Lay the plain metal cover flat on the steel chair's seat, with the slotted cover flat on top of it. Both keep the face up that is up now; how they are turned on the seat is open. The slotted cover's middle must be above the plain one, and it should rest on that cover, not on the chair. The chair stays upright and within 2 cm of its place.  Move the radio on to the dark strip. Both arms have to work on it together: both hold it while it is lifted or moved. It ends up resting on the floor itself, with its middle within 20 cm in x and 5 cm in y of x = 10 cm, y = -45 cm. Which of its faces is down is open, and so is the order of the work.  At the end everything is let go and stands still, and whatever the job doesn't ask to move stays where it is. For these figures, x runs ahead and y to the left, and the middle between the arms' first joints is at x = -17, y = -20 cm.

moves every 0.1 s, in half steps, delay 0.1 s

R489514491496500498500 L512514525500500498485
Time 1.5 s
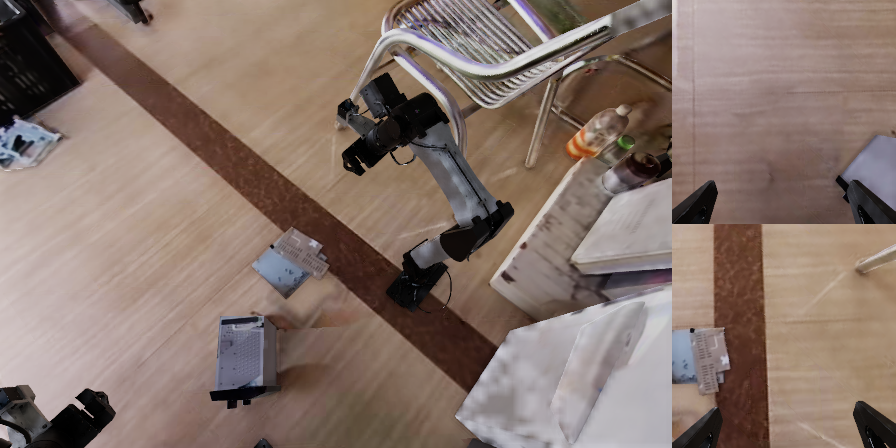C564 R520672378463588530567503574094 L391674237467588533568499573095

R479530484492498497500 L524526548498500496485
R470542477486498495500 L534538567499500494491
R479530484490500495500 L520524544500494496500
R477528486490502495494 L514524541500490496484
R475534484490502495494 L516528548498490496484
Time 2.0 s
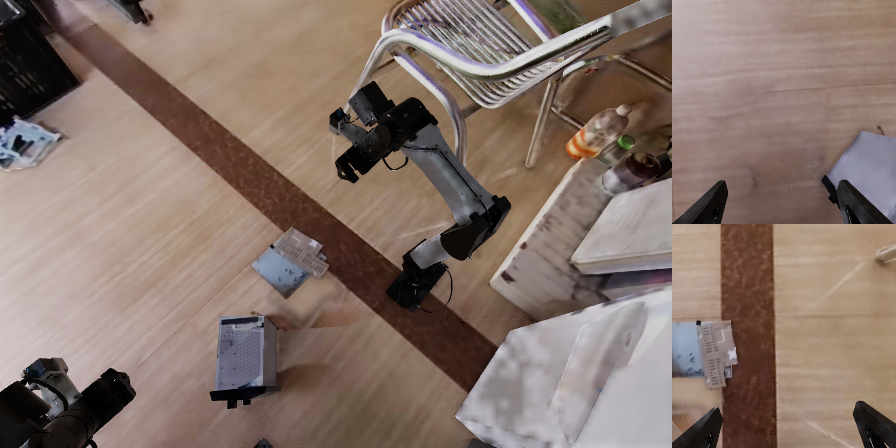C564 R516677375464590524565506576092 L397678248471589534570496571073

R470544477487500493500 L526540565497492494491
R479534486490502495500 L518534546496492496500
R479532486490502495500 L512532543498490496484
R477534484490502495500 L514532547498490496484
R470544477489500493500 L522540564498492496492
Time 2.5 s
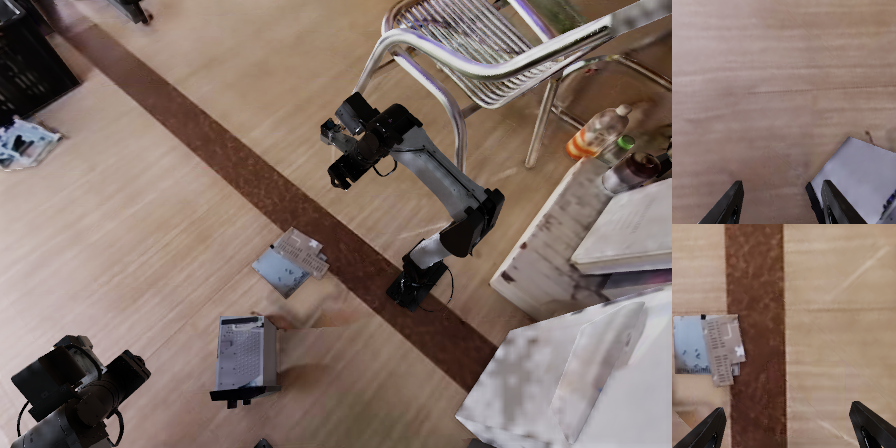C564 R511684372467593517564509576089 L402684258474591533570495571053

R477534484491500493500 L518534550496494496500
R477534484490502495494 L516534546496490496484
R477534482490502495494 L516532550498490496484
R472544475487500493500 L525540562498492496491
R479534482489500493500 L518532548498494496500
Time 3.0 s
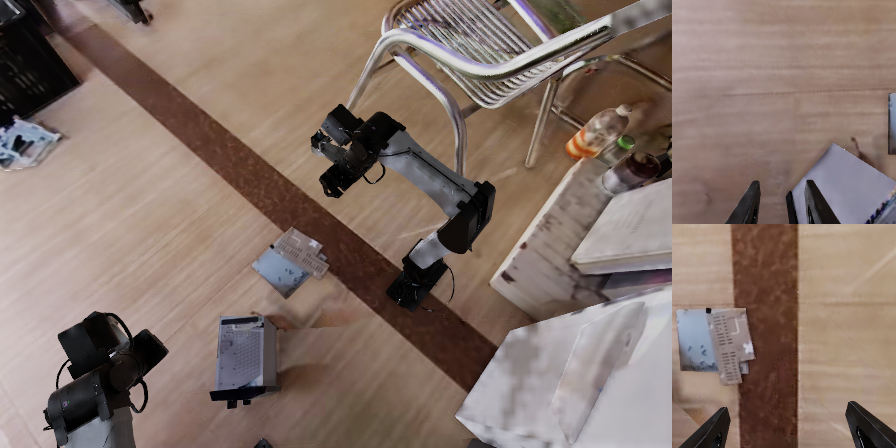C564 R506690368469595511564512576083 L408690269477592532570493571034

R477534482488502495500 L516532548496492496485
R476536478488500495500 L518534552496492496485
R470544471486498495500 L524540564496494496491
R478536478488500495500 L520526550
R476534478486500495494 L518520550502494500487
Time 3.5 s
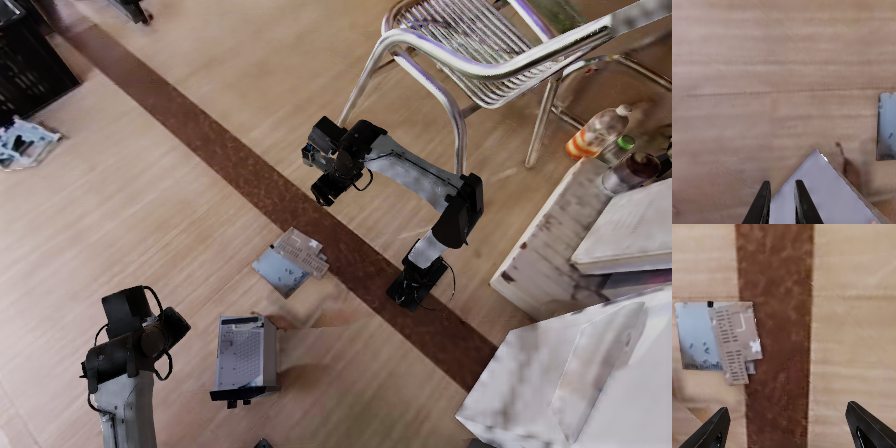C564 R501698365473596505563514576083 L414699281482594529570491571019

R472534473486500497494 L519518554502492500488
R467544467482498494500 L526528569500494498495
R476536472484498495500 L522524552
R478534474484500495500 L526526544498494496496
R476536472484500495500 L534524543499494494500
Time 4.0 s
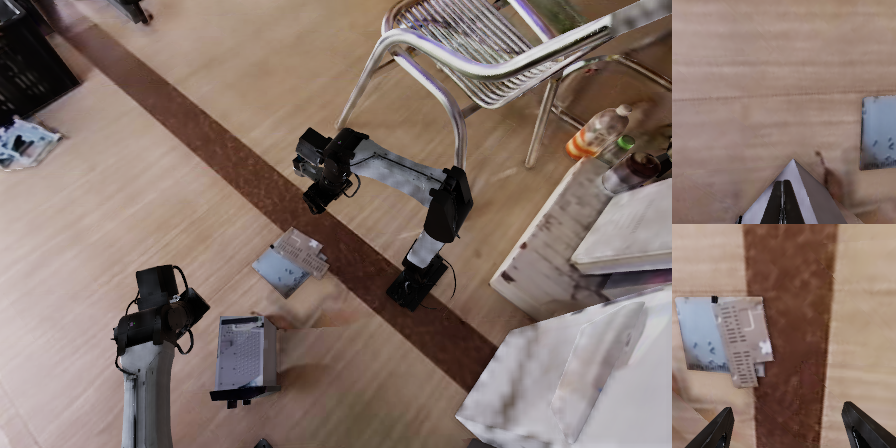C564 R496704361476597498563517576078 L420705291484595529569490571001

R471544465482498494500 L548530552499494492500
R469550461481498492494 L562538554497496490500
R469550463481498492494 L564542550497496488500
R467548463481498492500 L564538546497494488500
R479534470484498495500 L543524532499494492500
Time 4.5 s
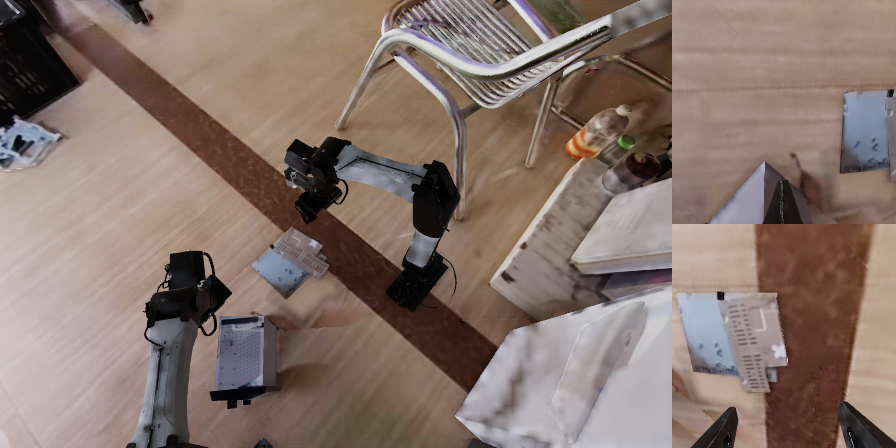C564 R490712357479597490563521575072 L430712300489596527568487572000

R481534470484498495500 L545524534499494490500
R481536470484498495500 L551528537499494490500
R479548466481498492500 L562538544497496488500
R487540471485498493500 L550532530495498490500
R490544473488500495500 L546540526495498490500
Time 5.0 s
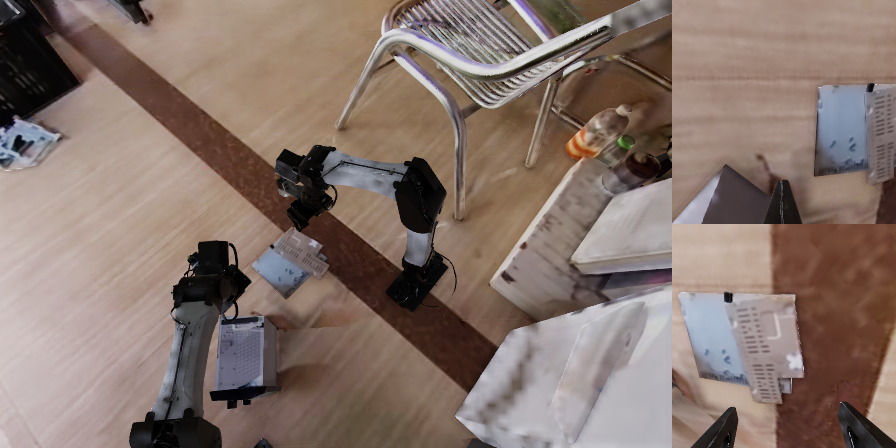C564 R485721354482597483562525574072 L443719309496596527567483572000

R492544475492500497500 L544544528497496490500
R490552475494500497500 L545552532497496490500
R492542479494500495500 L538544525497496494500
R494538481494500497500 L526542518
R495532486 L511538511
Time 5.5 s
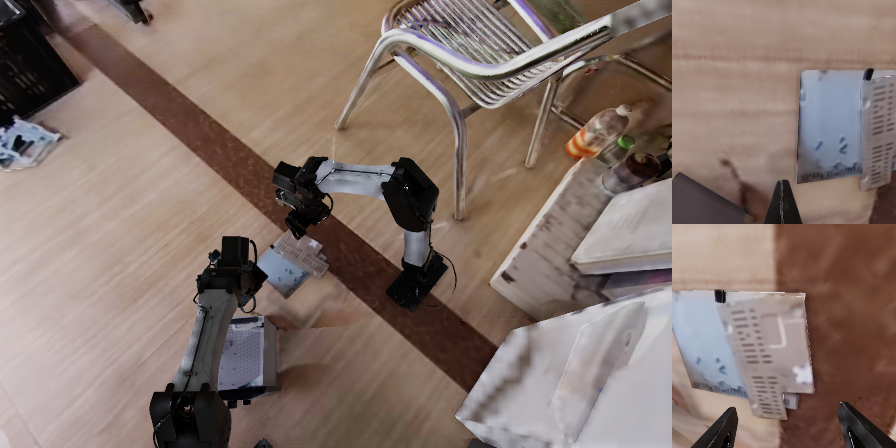C564 R483727351482597481562526574072 L449726313500597525565481573000

R499532484 L503542506
R499530484494500495500 L502550498
R499526484494500495500 L501550494494500499500
R501522484494500495500 L501544494
R505522484494498495500 L502538496
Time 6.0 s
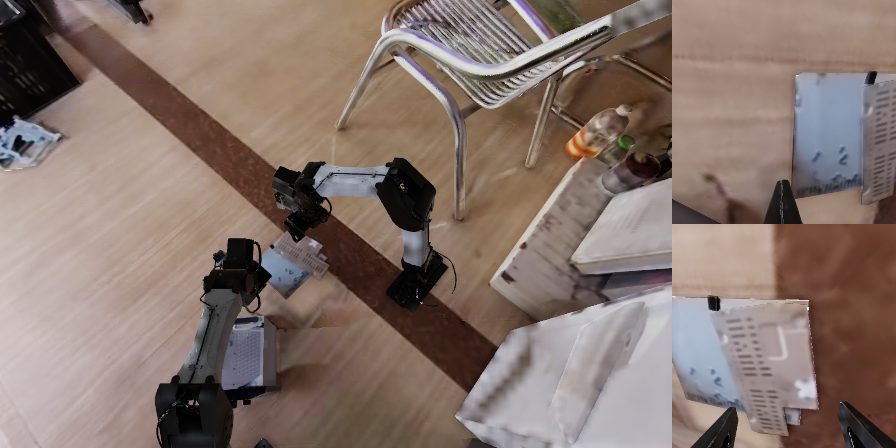C564 R482732351481597482562526574072 L450731315500596527564479574000

R506520482494498495500 L502536496
R506520482494498495500 L503538494494500499500
R506520482494498495500 L503538490492500499500
R505518484495500493500 L503534488492500499500
R507514485495500493500 L503528490492500499500
